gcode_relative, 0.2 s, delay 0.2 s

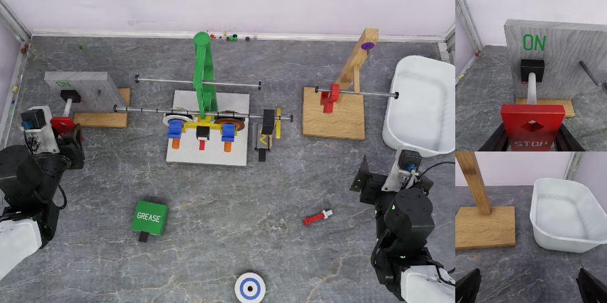R 374 -327 98, 90 -21 -38, -19 -98 8, 92. L 432 360 108, 92 2 -39, 4 -100 6, 44. Camera 142 2 817, 33 1 -94, 3 -100 0

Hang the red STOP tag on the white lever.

T2 G91 G1 X5.7 Y0.8 Z-0.7 A0.0 B0.0 C0.0 S37.3
